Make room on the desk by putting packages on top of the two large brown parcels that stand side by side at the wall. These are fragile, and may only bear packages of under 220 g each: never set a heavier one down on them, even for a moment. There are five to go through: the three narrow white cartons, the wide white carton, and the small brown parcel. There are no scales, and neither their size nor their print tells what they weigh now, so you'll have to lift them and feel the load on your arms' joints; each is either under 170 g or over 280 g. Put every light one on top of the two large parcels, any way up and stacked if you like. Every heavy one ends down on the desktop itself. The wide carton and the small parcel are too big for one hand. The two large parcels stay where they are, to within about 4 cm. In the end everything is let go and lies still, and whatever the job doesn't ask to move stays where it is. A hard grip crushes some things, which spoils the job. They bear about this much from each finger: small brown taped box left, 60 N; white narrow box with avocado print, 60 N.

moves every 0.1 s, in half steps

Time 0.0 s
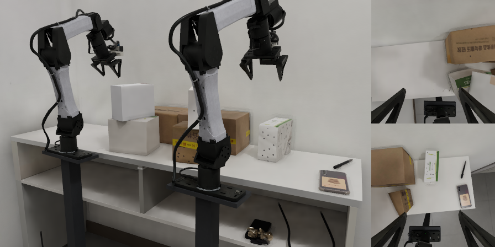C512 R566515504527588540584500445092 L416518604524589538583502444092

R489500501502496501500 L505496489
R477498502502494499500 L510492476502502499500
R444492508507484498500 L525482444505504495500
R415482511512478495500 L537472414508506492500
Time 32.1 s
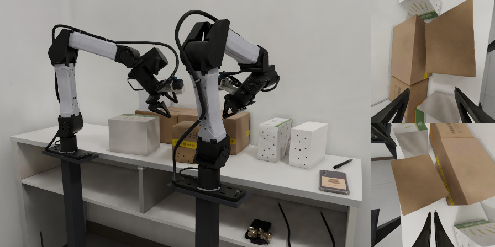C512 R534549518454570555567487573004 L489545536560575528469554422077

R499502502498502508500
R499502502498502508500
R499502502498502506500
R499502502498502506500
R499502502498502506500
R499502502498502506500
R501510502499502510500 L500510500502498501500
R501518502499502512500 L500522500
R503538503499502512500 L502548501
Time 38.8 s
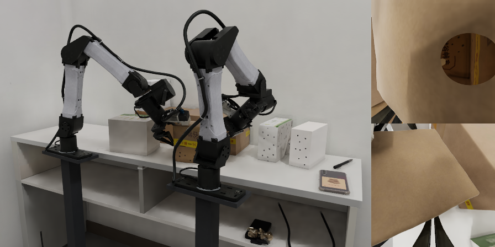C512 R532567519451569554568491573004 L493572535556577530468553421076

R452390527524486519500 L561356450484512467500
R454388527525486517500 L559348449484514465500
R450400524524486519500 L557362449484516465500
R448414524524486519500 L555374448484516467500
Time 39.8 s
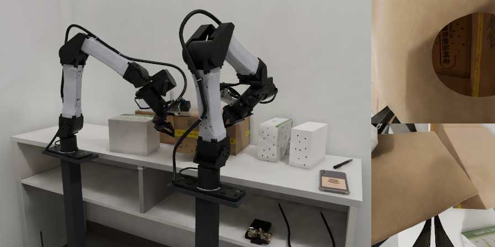C512 R533559519452569554568490573004 L494564535556577531470554421076

R447440521522486520500 L553398446484518467500
R447440519522486520500 L553400446484518467500
R447440519522486520500 L551400445484518467500
R447440521522486520500 L551400445484518467500
R447440521522486520500 L551400445483518469500
R447440521522486520500 L551400445483518469500
R447440521522486520500 L553400446484518467500
R446428519523488516500 L551372453483516462500
R444416516521490514500 L550344459484514459500
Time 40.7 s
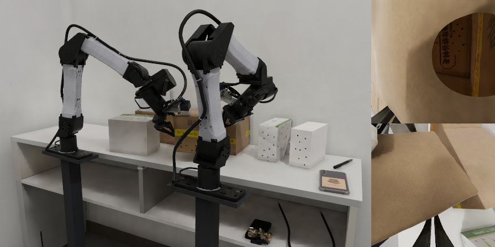C512 R532558519453569555568489573004 L493562536556577531470554421076

R432380513521490514500 L537314462483518461500
R423356511521490516500 L526294465483520462500
R412334512518490517500 L515278473485524463500
R408322513518492519500 L512274478484524465500
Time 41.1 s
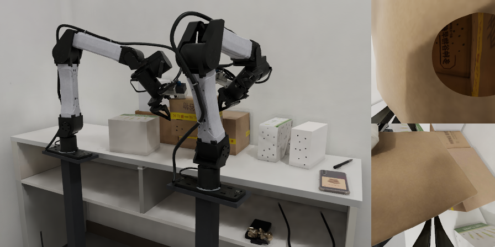C512 R528541520455568557568485572004 L489545537556577530468554422076

R412336535513492522500 L517286498484528465500
R418354553510492525500 L523302516484530465500
R430388585506492526500 L541342542486532467500
R437418608503490528500 L555378558487536470500
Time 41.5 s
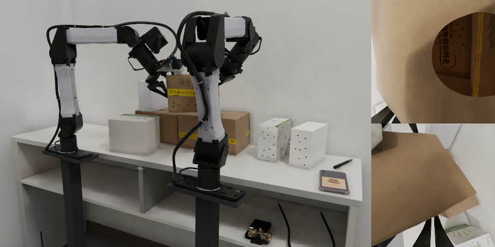C512 R526522531458567561570481569004 L488528549558577527467553422076

R445450624501490527500 L572406572490538468500
R446470629499490527500 L584424575490542468500
R447482631500488525500 L591436573492544469500
R444486630502486525500 L592436567492548467500
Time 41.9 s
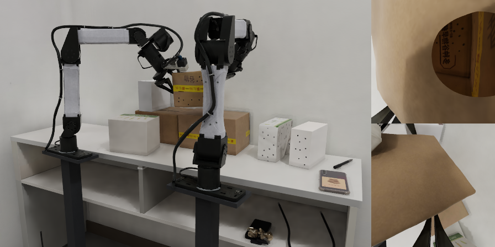C512 R530522551460567562574483566004 L492528571559577524464551422076

R435492613502484523500 L587440545494546466500
R428496595505482522500 L585444524494546466500
R419514557501480521500 L570464485492544469500
R413530533496480522500 L560480460489540472500
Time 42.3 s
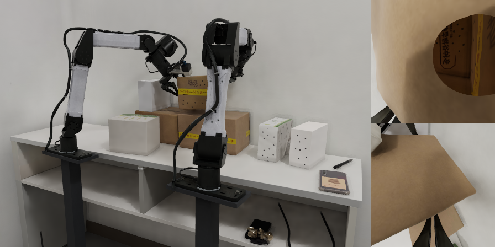C512 R534527568461567563577485562004 L497533589560577522460552424076

R408520513496478522500 L552474435486538474500
R404518504496476522500 L546472427486536476500
R404506504499476520500 L548460426486534476500
R404494504501474519500 L548454426486532474500
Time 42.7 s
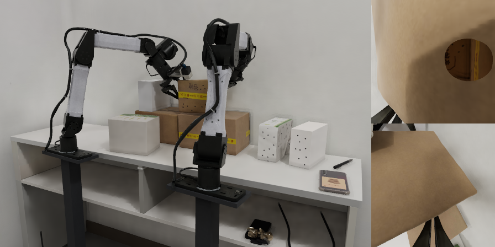C512 R534532569462568562578487562004 L497536590560577520459552425076

R404488504503474519500 L548450426486532474500
R404486504503474519500 L548450428486532474500
R402486503503474521500 L548450428486532474500
R402486503503474521500 L548450428486532474500
R402486503505474522500 L546450427486530474500
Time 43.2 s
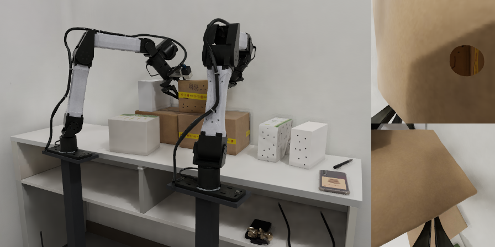C512 R534532569462569562578487561004 L498536590561577520459552425076

R402486503505472522500 L546450427486530474500
R402482503505472522500 L546450425486530474500
R402480503505472522500 L546448425486530474500
R402480503505472522500 L546448425486530474500
R436488500502482515500 L527456451489522480500
R471496499500490508500 L508464475493514488500
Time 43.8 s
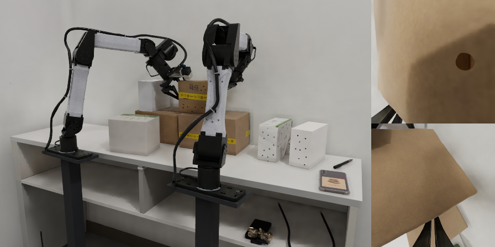C512 R534533569463569562578487561004 L498536590561577520458552426076

R495502495497494503500 L496468491494510490500
R519508492498500501500 L484472506498504493500
R520496495 L485470509500504494500
R514486493 L484468506502504494500
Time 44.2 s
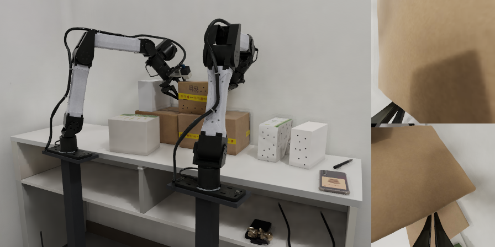C512 R536534568461569561578489562004 L497537590562577517458551425076

R510464486 L481456503503504495500
R507440481502502499500 L479444501504504493500
R516442479507518498500 L478418496504502491500
R523458475509534498500 L479388493505502487500
